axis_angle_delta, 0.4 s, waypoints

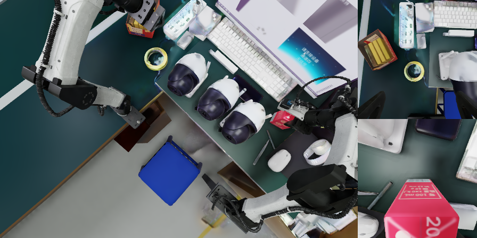R 417 -239 83, -4 23 -97, 98 19 1, 48. L 276 350 311, 46 -2 -89, -2 -100 1, 94. Camera 37 17 803, 11 10 -99, 67 -74 0

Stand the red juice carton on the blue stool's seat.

right position: 0.1 -0.3 3.6; rotation: 0.31 0.83 0.47 0.8; gripper: 3.8
